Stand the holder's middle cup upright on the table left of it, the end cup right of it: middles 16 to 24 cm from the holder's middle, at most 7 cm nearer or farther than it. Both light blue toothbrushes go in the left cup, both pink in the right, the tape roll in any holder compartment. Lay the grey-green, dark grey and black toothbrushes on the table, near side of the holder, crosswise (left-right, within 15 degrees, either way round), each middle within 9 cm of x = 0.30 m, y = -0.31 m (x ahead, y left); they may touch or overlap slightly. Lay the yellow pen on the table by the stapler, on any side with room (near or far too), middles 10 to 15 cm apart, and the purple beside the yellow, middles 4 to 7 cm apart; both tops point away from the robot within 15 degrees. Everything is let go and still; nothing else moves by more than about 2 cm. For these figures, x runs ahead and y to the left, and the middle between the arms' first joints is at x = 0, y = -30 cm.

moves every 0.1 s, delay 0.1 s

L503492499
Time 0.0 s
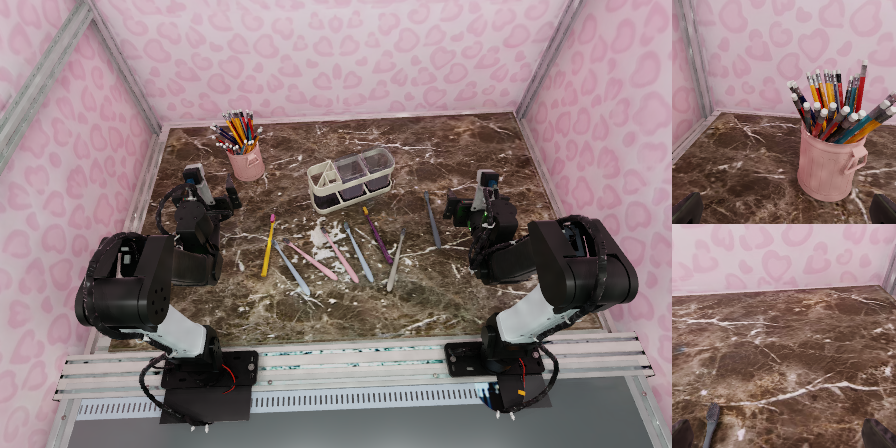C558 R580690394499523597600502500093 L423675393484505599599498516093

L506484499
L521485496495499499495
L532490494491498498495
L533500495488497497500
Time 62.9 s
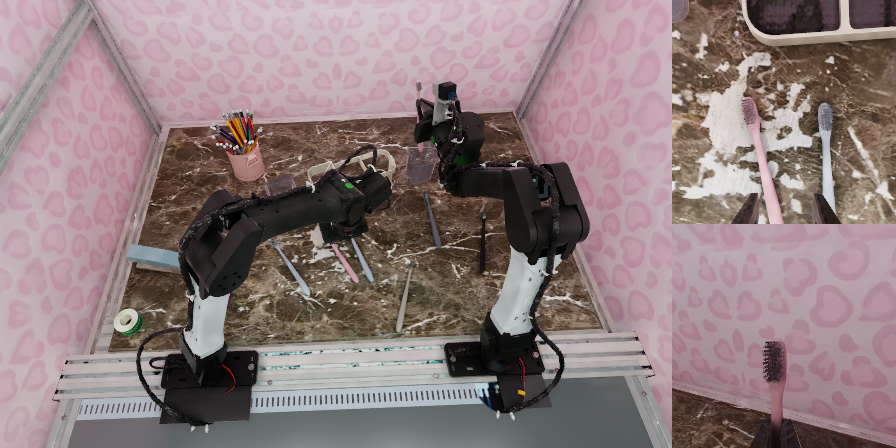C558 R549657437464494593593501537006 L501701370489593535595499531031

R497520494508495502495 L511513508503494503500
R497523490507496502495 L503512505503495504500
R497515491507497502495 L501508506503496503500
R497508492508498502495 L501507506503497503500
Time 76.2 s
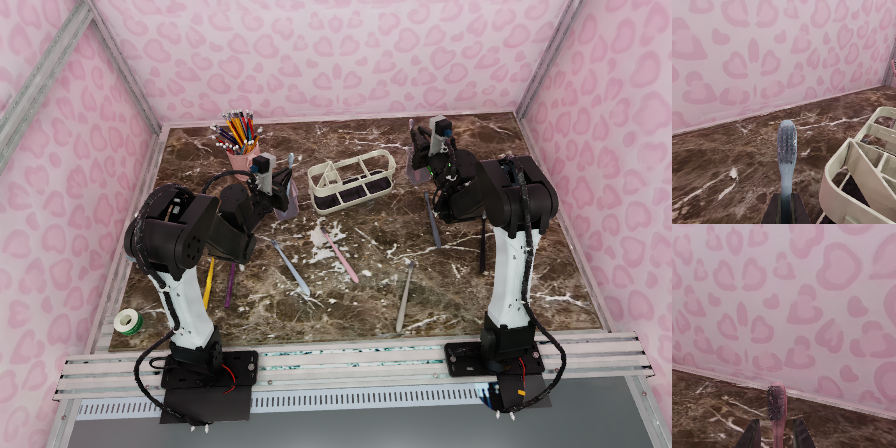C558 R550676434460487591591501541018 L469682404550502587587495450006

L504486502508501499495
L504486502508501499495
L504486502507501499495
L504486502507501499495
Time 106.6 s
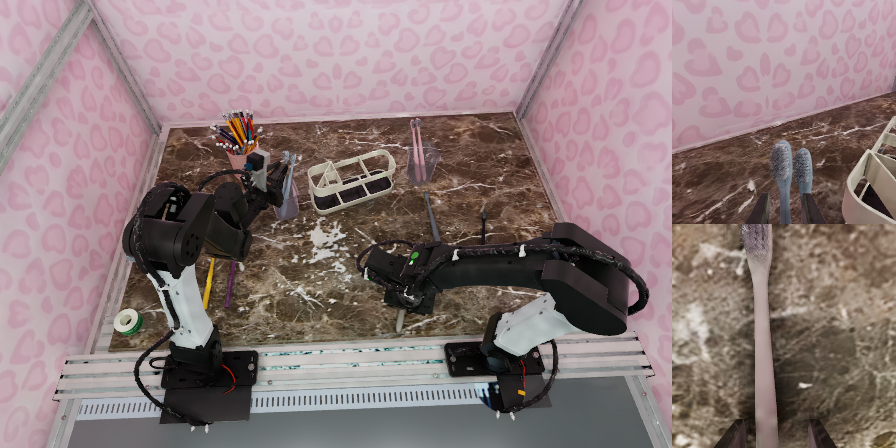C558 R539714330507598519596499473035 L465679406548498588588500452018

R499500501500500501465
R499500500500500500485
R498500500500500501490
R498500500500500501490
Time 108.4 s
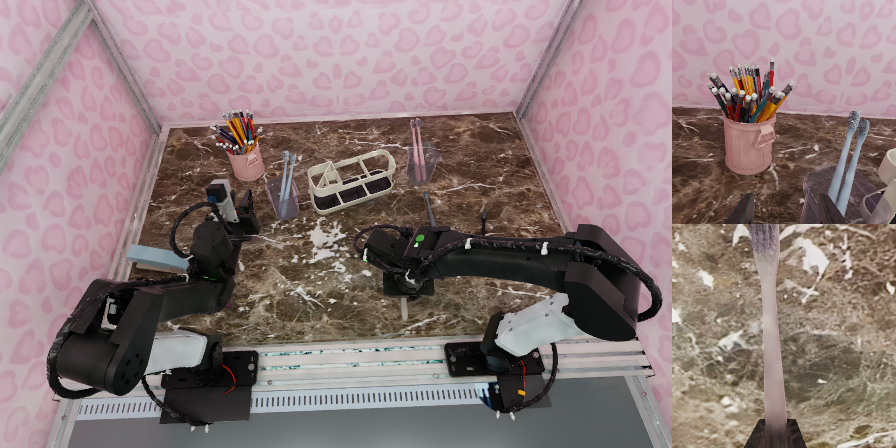C558 R535703335501598521600498504011 L442672378499505600599487502037

R478493513499468501490 L454520469488469493505
R476495514499468502490 L453522467487469493507
R474495515499468503490 L454525466486469494505
R473496517499468503490 L454525464486469494507
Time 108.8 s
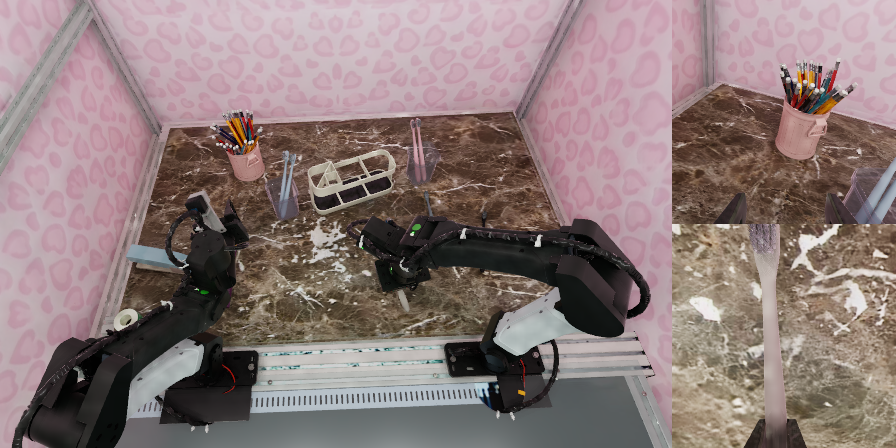C558 R532702339498598519595496531011 L431673369473512595593480529046

R472496517499467504490 L455524463486469495505
R471496517499467504490 L455519463487469494507
R471496516500467504490 L456513463488469494505
R471497516500467505490 L457509462490469494507
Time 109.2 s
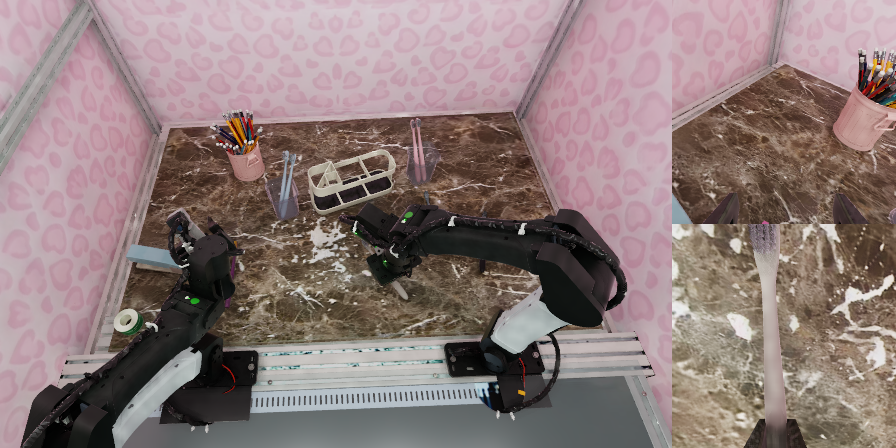C558 R527702344494599516585496553011 L421677360453523585583478552053

R472498516500467505490 L458511460490469495505
R472499516500468505490 L456511457490469495507
R471499516500468505490 L455509456491468495505
R472500515500469505490 L456508456492469495507
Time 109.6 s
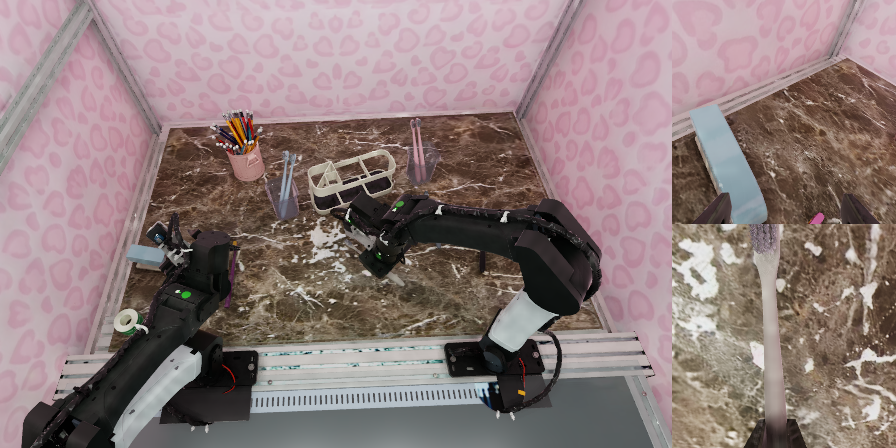C558 R522703348491599513567496574011 L411680350434534567564479574062

R473501515499469505490 L459509457492470496505
R474503513499470505490 L461510457491470496507
R475504512499471506490 L463510458492471496505
R477506509499472506490 L464510460492472496507
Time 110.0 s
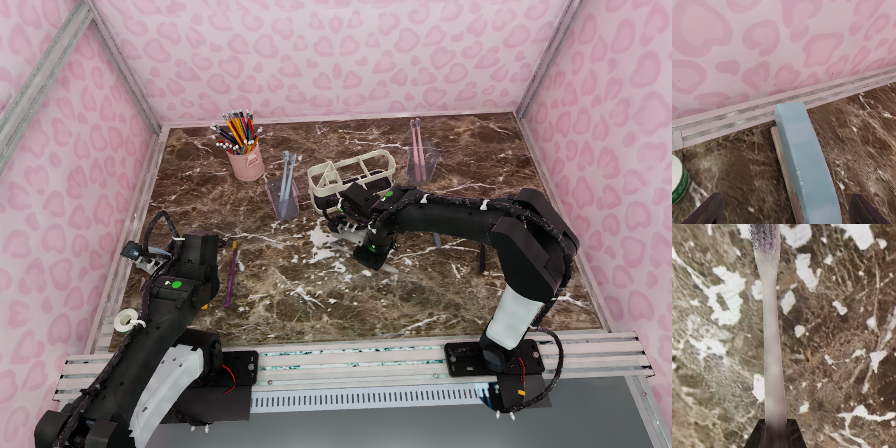C558 R516705353488599508542498591011 L397684337419544538534484593072

R479507509499474506490 L466511461493473495505
R480508508500475506490 L470514465493474495500
R481509507500477506490 L473516469494476494500
R483505504500483506490 L483511480496484496500
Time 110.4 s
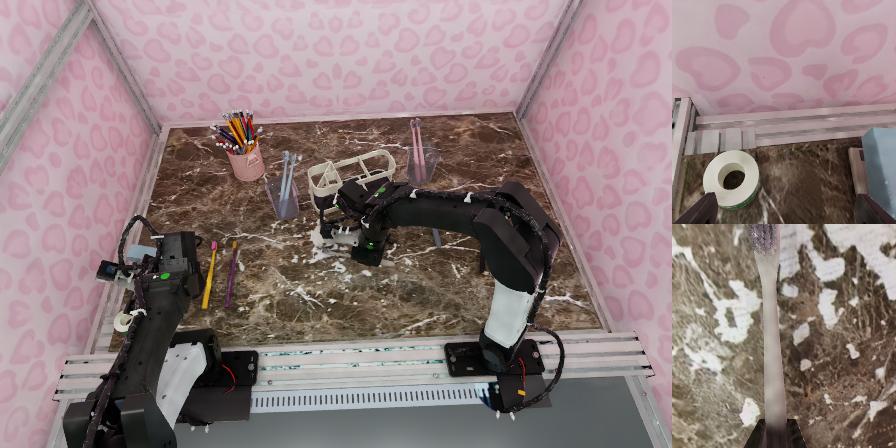C558 R514708355487599505524499597011 L388689326414550512508491599076

R484505503499487506490 L486512485498485497500
R485505503499490506490 L488513489499486497500
R486507502499491506490 L487515487499484497500
R487505502499493506490 L490511490501488498500
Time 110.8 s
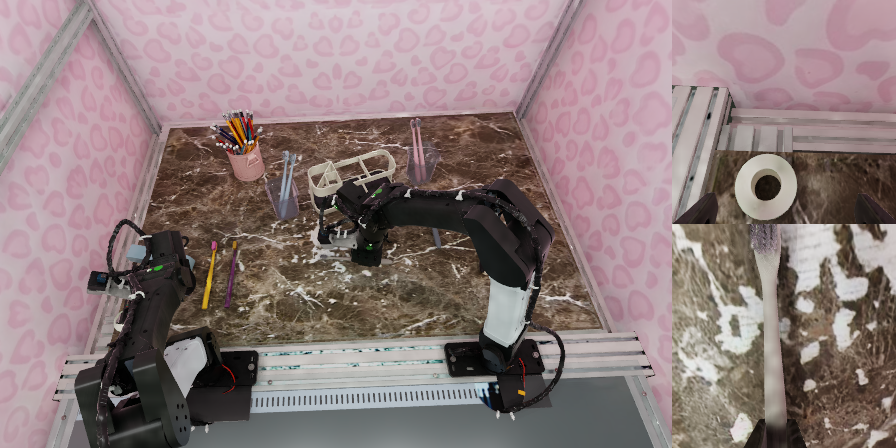C558 R513711356486599503513499599011 L383695320416554494492498600076

R488504501499494506490 L493508494502490499500
R489504500499495505490 L495507496502490500500
R490505499498495505490 L496509495500490500500
R491505498498495504490 L496507495500491500500
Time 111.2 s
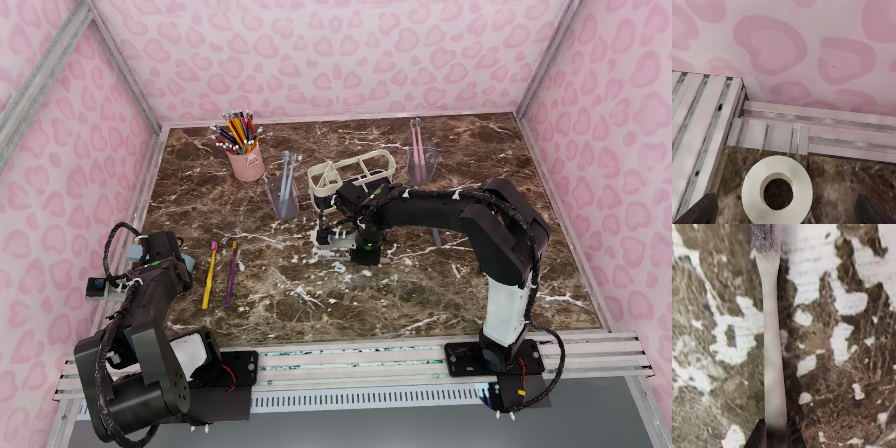C558 R512712357485599504510498600011 L382699318419556486483500599076

R492505498498496504490 L495503496502491501500
R492505497498496504490 L495501497503491502500
R493506497498496504490 L495502497501491501500
R493506497497496504490 L496501497501492501500
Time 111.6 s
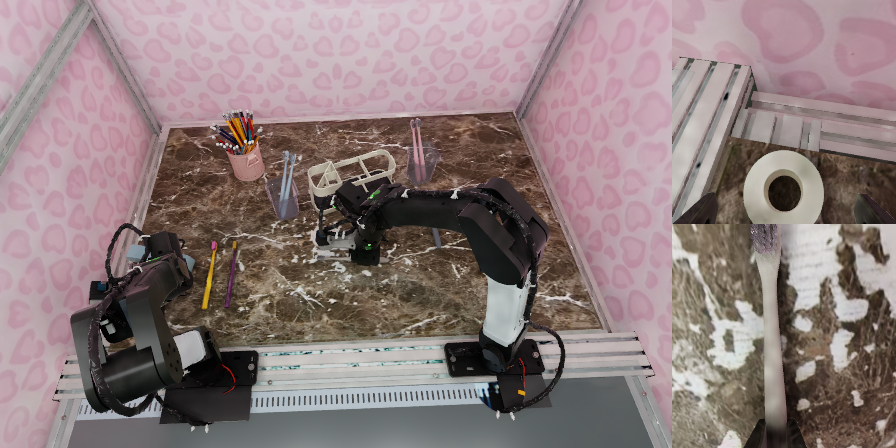C558 R512713357484599504508497600011 L381703318421558480477502597076

R494506496497497503490 L496498497501494502500
R494505496497497503490 L497496497501496502500
R493503496497497504490 L497495497501496502500
R494503496497498504490 L497495496500497502500
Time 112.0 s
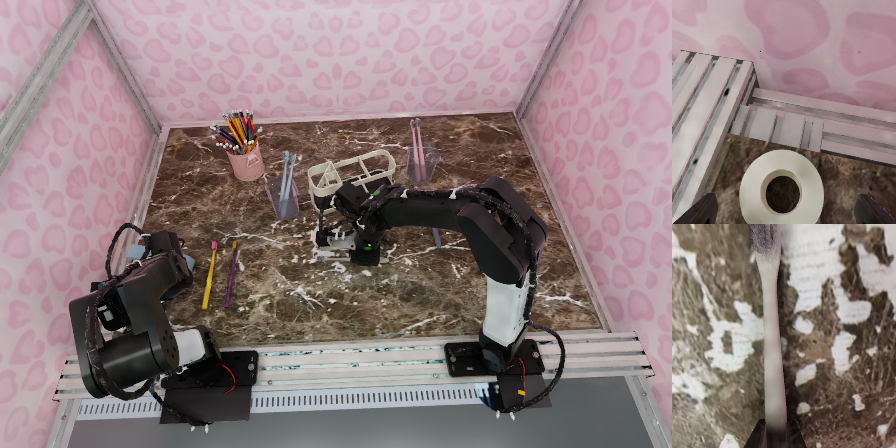C558 R512713357484599504507498600011 L381704318421558479474501597076

R494503496497498504490 L498495496500497502500
R494503496497498504490 L498496496500497502500
R494503496497498503490 L498496496499497502500
R494503496497498503490 L498496496499497502500
R494503496498498503490 L498495495499497502500
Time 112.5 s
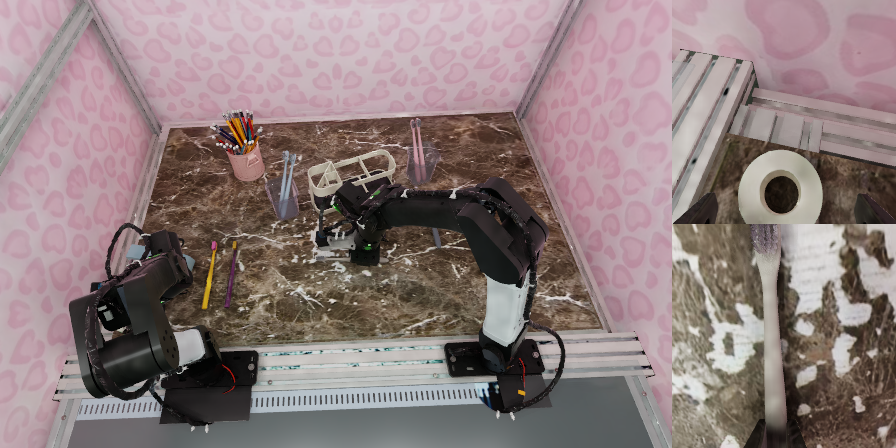C558 R511713357483599503507498600011 L381704318421558478474500596076

R495503497498498503490 L498495496499497502500
R495502497498498503490 L498495496499497502500
R496502497498498502490 L498495496499497502500
R496502497498498502490 L498495496499498502500
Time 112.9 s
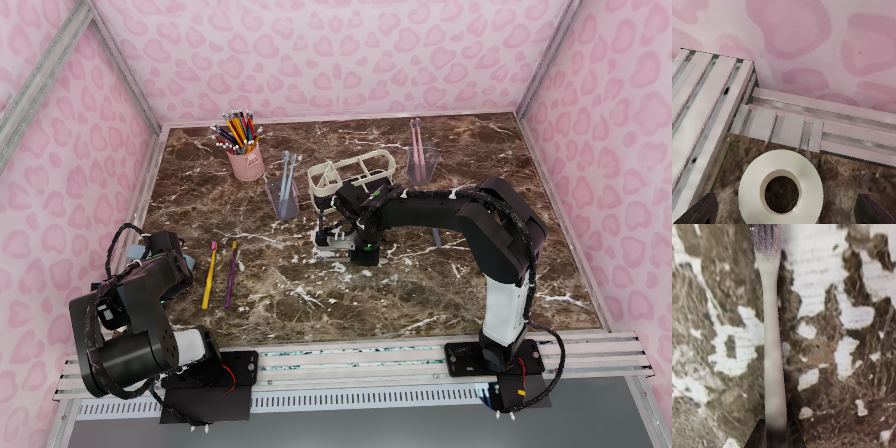C558 R511713357483598503507499600011 L381704318421558478473500596076

R496502497498498502490 L498495496499498502500
R496502497498498502490 L498495496498498502500
R496502497498498502490 L498495496498498501500
R496502497498498502490 L498495495498498501500
R496502498 L498495496498498502500
R497501499 L498495496498498502500
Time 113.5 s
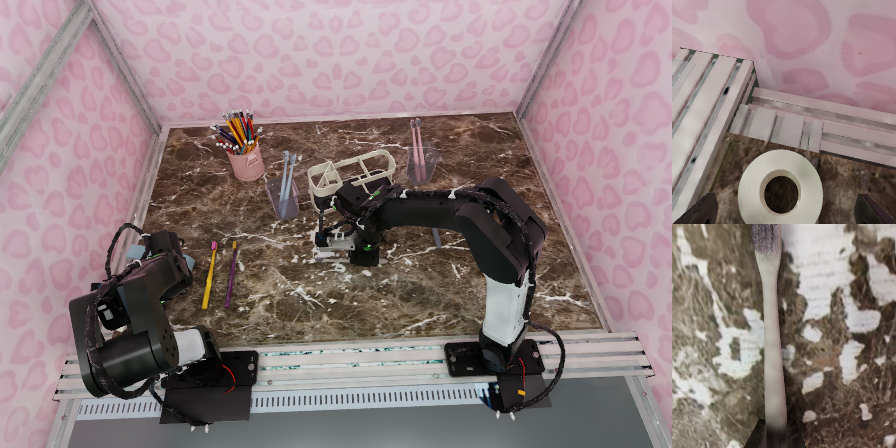C558 R511714356482598501506500600011 L381704318421558478473500596076

L498495496498498502500
L498495495498498501500
L498495496498498501500
L498495496498498502500
L498495496499498502500
L498495496498498502500
R500500500500500500514 L495499494498498501500
R500500500500500500514 L492504492498498501500
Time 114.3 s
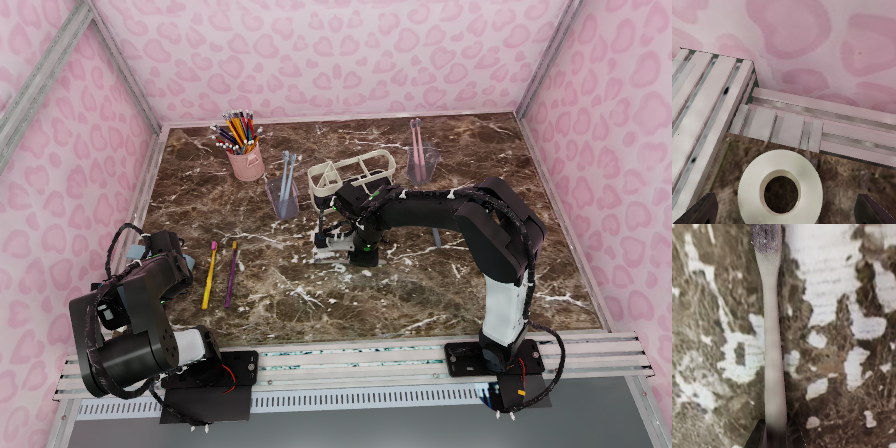C558 R510714356481598500505501600011 L381704318421558479473499596076

R500500501500500500512 L493510492498498501500
L496514492497499501500
L499514494497499500500
L499511495
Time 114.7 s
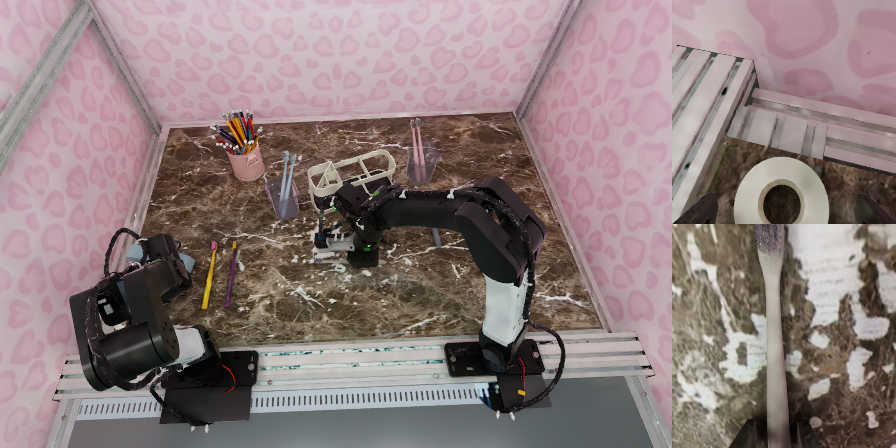C558 R510714356481598500504501600023 L379707317421557478472499596076

L499510495
L499510494
L500510493
L500510493
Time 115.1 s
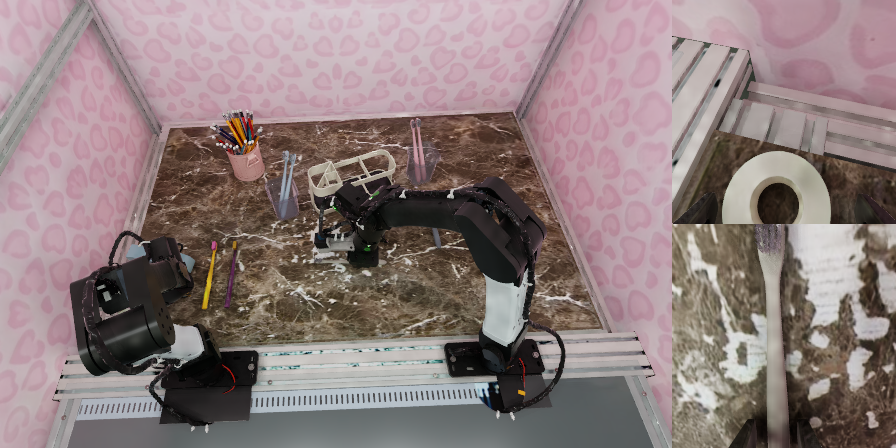C558 R510714356481598500504501600023 L379710318421557478472499596076

L500507493
L500504493
L500501493498499500460
L500501492497499500460
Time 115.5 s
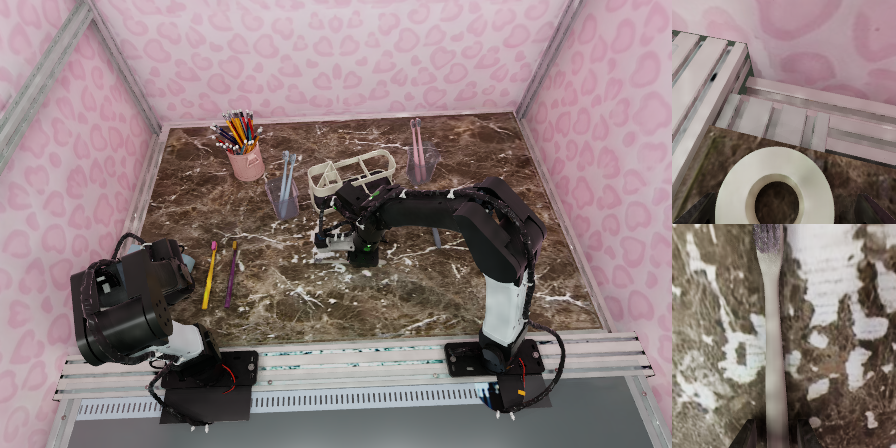C558 R510714356481598500505501600023 L379712318421557478472498596057

L500501492497499500460
L500500493497499500460
L500501493497499500460
L501501493497499500460
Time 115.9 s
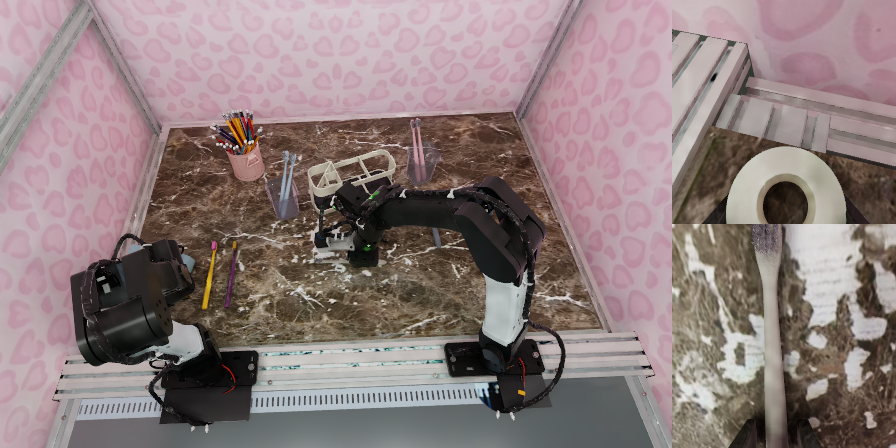C558 R510714356481598500505501600023 L379712318421557478472498596053

L501501493497499500490
L501501492497499500490
L501501492497499500490
L501501492497499500490
L501501492497499500490
L501501493497499499490
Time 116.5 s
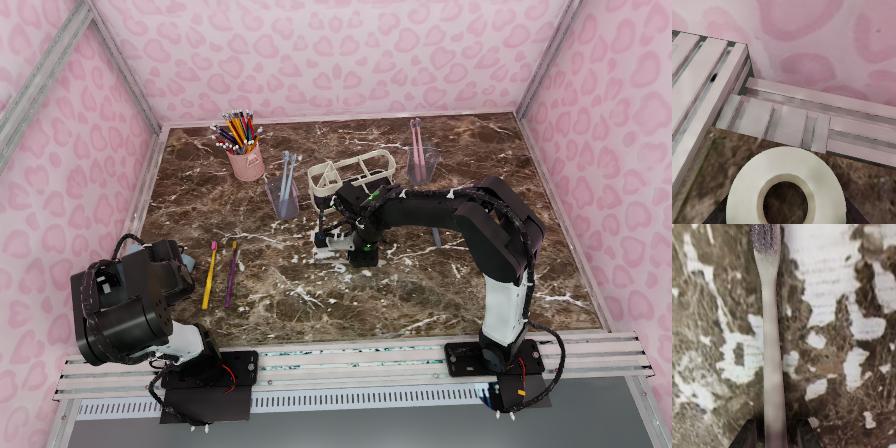C558 R510714356481598500505501600023 L379712318420557478472498596053

L501501493497499499490
L501501493497499499490
L501501493497499499490
L501501494497499499490
L501501494497499499490
L501501494
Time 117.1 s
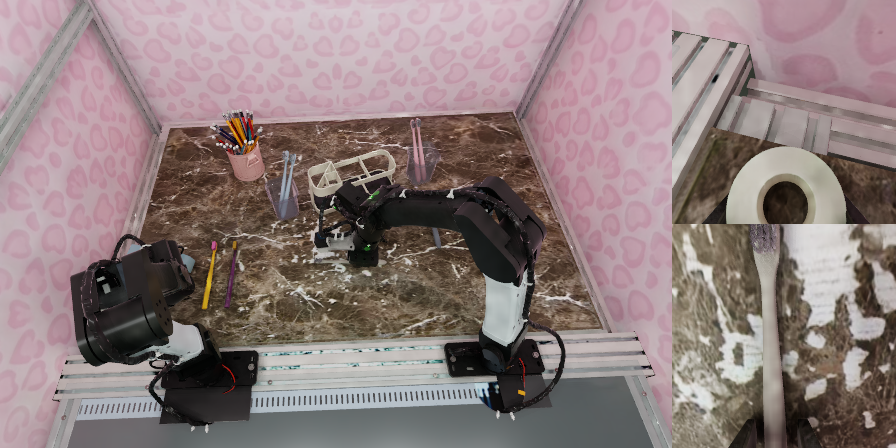C558 R510714356481598500505501600023 L379712317421557478472498596053

L501501495
L501501495
L502501495
L502501495
L502501495
L502501495
L502501495
L502501495
L501501496
L501501497
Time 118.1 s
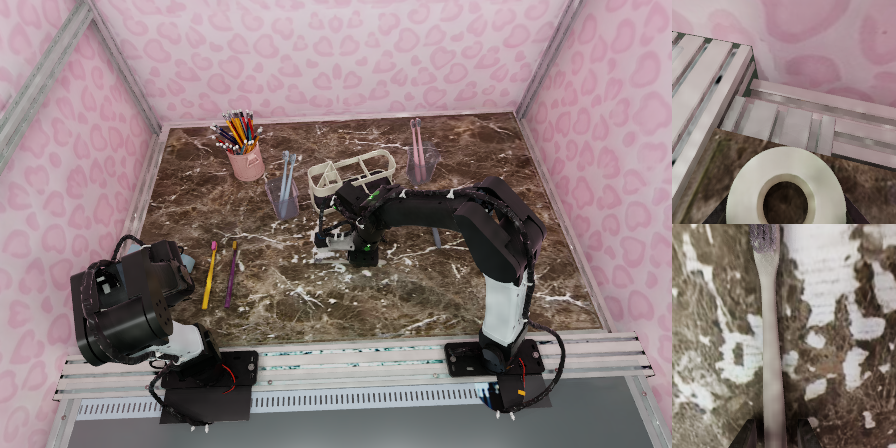C558 R510714356481598500505501600023 L379712317421556477472499596053

L501501498
L501501498
L501501498
L502486498499502500490
L502471499499504500490
L501466502500505500490
